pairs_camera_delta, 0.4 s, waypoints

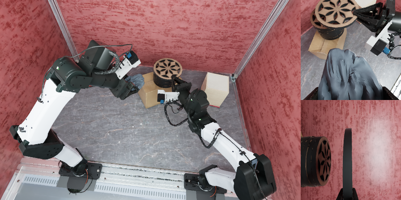R 106 -96 774, -39 -79 48, 4 -53 -85, 9. L -74 -61 640, 57 5 82, 58 68 -45, 74. Camera 904, 3 -56 -83

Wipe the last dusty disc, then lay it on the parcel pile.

R: position x=+1 y=-19 z=+46 rotation rx=-2.1 ry=+1.4 rz=+1.7 grip=-9 | L: position x=+1 y=+0 z=+1 rotation rx=-0.1 ry=+0.1 rz=+0.3 grip=-41
